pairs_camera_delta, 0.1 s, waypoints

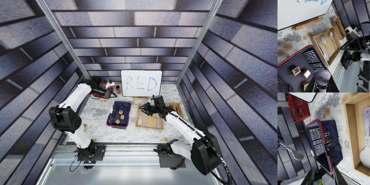R 24 141 688, -77 12 63, 49 74 46, 34. L -198 32 690, 81 34 49, 53 -5 -85, 22. Camera 799, 0 -63 -77

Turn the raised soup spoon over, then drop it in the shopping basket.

R: position x=+9 y=+33 z=+39 rotation rx=-4.7 ry=+12.2 rz=-13.9 grip=-1 | L: position x=-49 y=+11 z=+12 rotation rx=+6.9 ry=-3.8 rz=+15.9 grip=-22
